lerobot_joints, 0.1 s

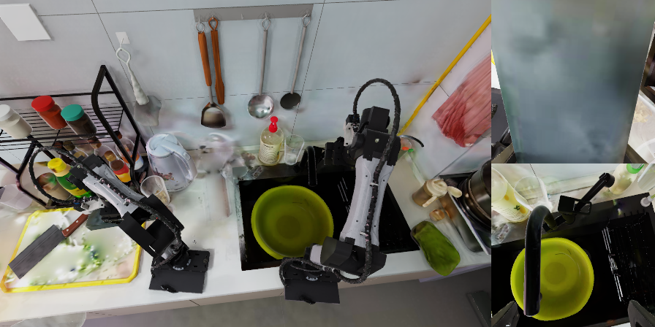R joints -14 76 99 -84 -6 -11, 271 -279 328, 49 -1 -87, -3 -100 0, 93. L joints 56 77 70 -85 -6 -46, 99 411 181, -9 4 -100, 97 22 -8, 68. Camera -194 -8 957, 56 3 -83, 7 -100 1
{"right_j1.pos": -13.7, "right_j2.pos": 75.8, "right_j3.pos": 98.6, "right_j4.pos": -84.0, "right_j5.pos": -5.8, "right_j6.pos": -10.7, "right_grip.pos": 100, "left_j1.pos": 56.5, "left_j2.pos": 76.6, "left_j3.pos": 70.3, "left_j4.pos": -84.5, "left_j5.pos": -5.7, "left_j6.pos": -45.9, "left_grip.pos": 73}

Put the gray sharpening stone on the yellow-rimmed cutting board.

{"right_j1.pos": -13.7, "right_j2.pos": 75.8, "right_j3.pos": 98.6, "right_j4.pos": -84.0, "right_j5.pos": -5.8, "right_j6.pos": -10.7, "right_grip.pos": 100, "left_j1.pos": 65.3, "left_j2.pos": 78.9, "left_j3.pos": 74.8, "left_j4.pos": -80.3, "left_j5.pos": -4.8, "left_j6.pos": -36.9, "left_grip.pos": 55}
